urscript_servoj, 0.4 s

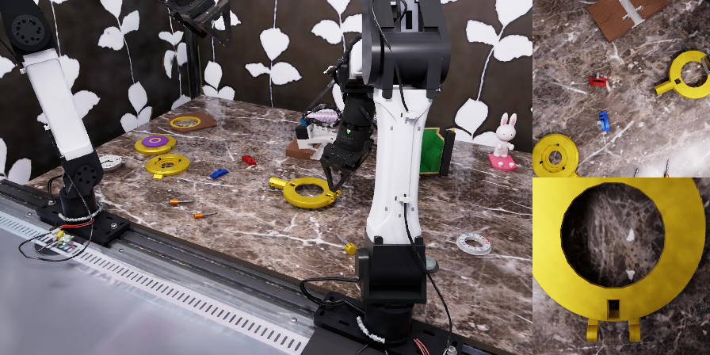R joints 28 104 72 -51 -8 -59, 301 -115 62, 4 19 -98, 100 -5 3, 54. L joints -33 81 106 -84 -4 -6, 261 149 331, 46 -22 -86, -44 -90 -1, 94. Camera -500 -400 527, 76 44 -48, 49 -87 -1
servoj([0.4940, 1.8179, 1.2624, -0.8871, -0.1383, -1.0251]) # right
rq_move(109) # right
servoj([-0.5737, 1.4075, 1.8576, -1.4662, -0.0772, -0.1006]) # left
rq_move(0) # left

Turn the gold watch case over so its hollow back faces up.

servoj([0.5044, 1.8617, 1.2169, -0.8116, -0.1287, -1.0171]) # right
rq_move(113) # right
